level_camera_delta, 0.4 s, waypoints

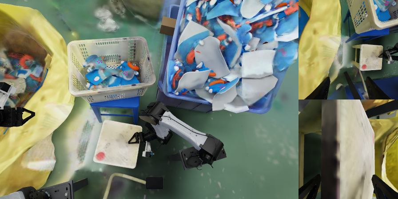R 27 1020 107, -81 49 -33, -54 -84 8, 94. L -412 634 173, 27 88 38, 96 -26 -10, 67. Camera 1304, 11 92 37, 99 -12 0

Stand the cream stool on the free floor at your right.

R500500501500500500458 L500500500500500500501
